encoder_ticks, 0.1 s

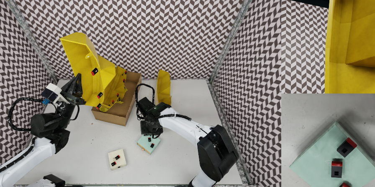R joints 38 94 70 -55 0 32, 262 -97 108, 15 12 -98, 11 -99 -10, 28. L joints -23 62 37 66 7 2, 298 165 468, 66 -39 65, -45 -89 -8, 3. Camera -117 -60 870, 64 1 -77, 0 -100 0
2480,3116,2846,1427,2047,2414,28,1789,2754,2473,2799,2124,2067,3

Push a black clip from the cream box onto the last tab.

2488,3116,2846,1429,2048,2400,28,1789,2754,2473,2798,2124,2067,0
